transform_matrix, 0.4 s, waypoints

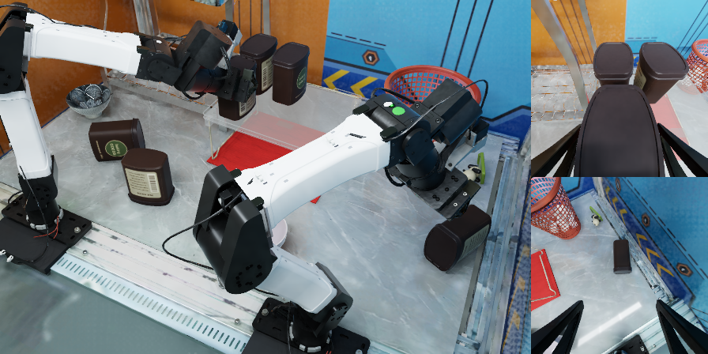R 205 -428 235, 52 -28 -81, -49 -87 -1, 94. L 378 45 219, 86 -6 -50, -8 -100 0, 94. Camera -437 -434 807, 66 32 -68, 44 -90 0
right matrix: 0.699 -0.494 0.517 0.205 -0.405 -0.869 -0.283 -0.428 0.589 -0.012 -0.808 0.235; gripper: 0.094
left matrix: 0.499 -0.076 0.863 0.378 -0.039 -0.997 -0.065 0.045 0.866 -0.001 -0.501 0.219; gripper: 0.094

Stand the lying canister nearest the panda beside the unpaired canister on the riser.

right matrix: 0.631 -0.456 0.627 0.223 -0.322 -0.890 -0.323 -0.451 0.705 0.002 -0.709 0.151; gripper: 0.095
left matrix: 0.566 -0.119 0.816 0.286 -0.126 -0.990 -0.058 0.072 0.815 -0.070 -0.576 0.267; gripper: 0.095
